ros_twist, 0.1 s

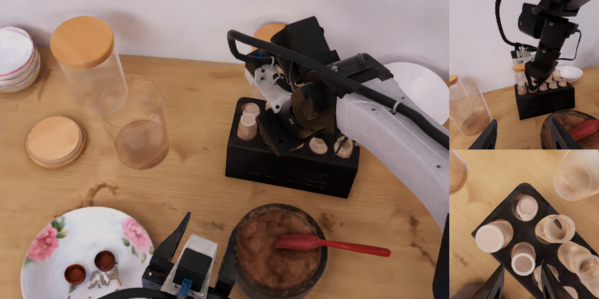R 434 -96 112, 33 18 -93, 44 -90 -1, 38. L 260 30 197, 88 -47 1, -47 -87 -13, 54. Camera 41 42 799, 48 -7 -88, -14 -99 0

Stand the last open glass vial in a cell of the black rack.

right_twist: {linear: {x: -0.070, y: -0.023, z: 0.086}, angular: {x: -0.04, y: 0.13, z: 0.00}}
right_gripper: {position: 0.038}
left_twist: {linear: {x: 0.000, y: 0.000, z: 0.000}, angular: {x: 0.00, y: 0.00, z: 0.00}}
left_gripper: {position: 0.054}
